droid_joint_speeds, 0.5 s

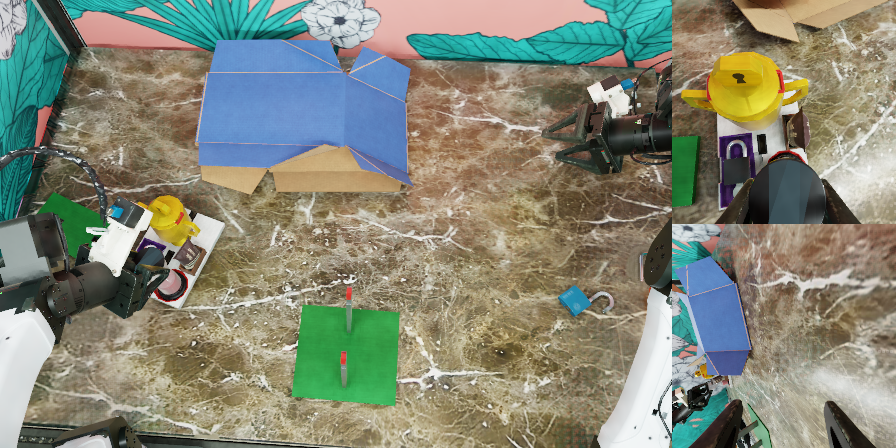R joints -14 147 130 -70 -52 2, 518 -302 78, 22 76 -61, -17 -59 -79, 56. L joints 19 66 34 -30 30 37, 268 308 99, 54 -35 -76, -45 -89 8, 45. Camera -3 3 873, 41 5 -91, 6 -100 -2

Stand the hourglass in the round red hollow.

[0.00, 0.00, 0.00, 0.00, 0.00, 0.00, 0.42, -0.12, -0.11, -0.08, 0.01, -0.08, -0.04, 0.69]
